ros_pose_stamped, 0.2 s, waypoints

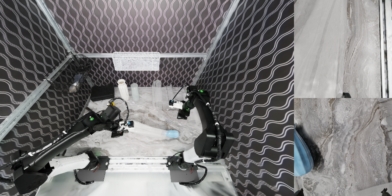R 301 -303 182, 13 19 -97, 93 -35 5, 84. L 157 72 190, 3 -54 -84, -100 -4 -1, 4. Camera -55 -60 800, 63 0 -78, 0 -100 0
right_pose: {position: {x: 0.3007, y: -0.3029, z: 0.1823}, orientation: {x: -0.816, y: -0.567, z: -0.108, w: 0.045}}
right_gripper: {position: 0.0840}
left_pose: {position: {x: 0.1573, y: 0.0718, z: 0.1900}, orientation: {x: 0.693, y: -0.664, z: 0.207, w: 0.191}}
left_gripper: {position: 0.0041}

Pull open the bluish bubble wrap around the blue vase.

right_pose: {position: {x: 0.2189, y: -0.2913, z: 0.1393}, orientation: {x: -0.741, y: -0.672, z: 0.012, w: -0.011}}
right_gripper: {position: 0.0835}
left_pose: {position: {x: 0.1483, y: 0.1221, z: 0.1902}, orientation: {x: 0.685, y: -0.677, z: 0.187, w: 0.196}}
left_gripper: {position: 0.0000}
